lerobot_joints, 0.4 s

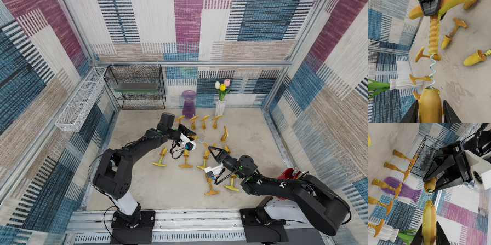R joints 36 73 13 60 -9 -116, 273 -73 194, 70 71 -2, -29 31 91, 12. L joints -26 96 67 -11 42 100, 352 11 192, 21 -85 -48, -45 36 -82, 29. Camera -113 60 883, 63 0 -78, -1 -100 -1
{"right_j1.pos": 36.0, "right_j2.pos": 72.7, "right_j3.pos": 12.7, "right_j4.pos": 59.8, "right_j5.pos": -9.1, "right_j6.pos": -115.5, "right_grip.pos": 13, "left_j1.pos": -25.6, "left_j2.pos": 95.9, "left_j3.pos": 66.6, "left_j4.pos": -11.1, "left_j5.pos": 42.3, "left_j6.pos": 100.4, "left_grip.pos": 32}

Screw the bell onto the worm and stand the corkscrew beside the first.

{"right_j1.pos": 36.0, "right_j2.pos": 72.7, "right_j3.pos": 12.7, "right_j4.pos": 59.7, "right_j5.pos": -9.1, "right_j6.pos": -115.5, "right_grip.pos": 0, "left_j1.pos": -27.8, "left_j2.pos": 95.7, "left_j3.pos": 66.5, "left_j4.pos": -11.1, "left_j5.pos": 42.0, "left_j6.pos": 99.8, "left_grip.pos": 0}
